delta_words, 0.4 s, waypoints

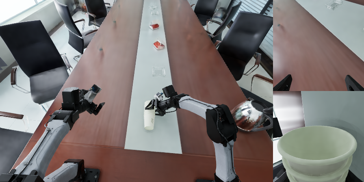R 106 744 478, -75 66 5, 66 75 -8, 70. L -212 589 455, 34 52 79, 78 31 -54, 95. Camera 810, 2 75 66, 100 -2 0

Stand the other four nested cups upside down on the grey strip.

R up 40 away 35 tipaway 4 tipleft 26 close 2 L right 50 away 30 tipaway 20 cw 18 tipleft 2
